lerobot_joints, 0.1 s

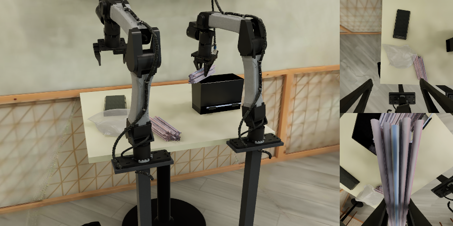R joints 19 98 102 -87 2 70, 312 -131 226, 12 0 -99, -77 -62 -10, 30. L joints 13 77 99 -84 6 11, 275 275 317, 46 0 -89, 0 -100 1, 93. Camera -1004 455 613, 88 -29 -37, -31 -95 0
{"right_j1.pos": 19.2, "right_j2.pos": 98.4, "right_j3.pos": 102.1, "right_j4.pos": -86.9, "right_j5.pos": 2.4, "right_j6.pos": 70.2, "right_grip.pos": 32, "left_j1.pos": 12.6, "left_j2.pos": 77.2, "left_j3.pos": 98.5, "left_j4.pos": -84.3, "left_j5.pos": 5.9, "left_j6.pos": 11.1, "left_grip.pos": 100}

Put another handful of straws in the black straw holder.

{"right_j1.pos": 6.5, "right_j2.pos": 104.6, "right_j3.pos": 109.4, "right_j4.pos": -88.5, "right_j5.pos": 1.7, "right_j6.pos": 79.9, "right_grip.pos": 0, "left_j1.pos": 12.6, "left_j2.pos": 77.2, "left_j3.pos": 98.5, "left_j4.pos": -84.3, "left_j5.pos": 5.9, "left_j6.pos": 11.1, "left_grip.pos": 100}
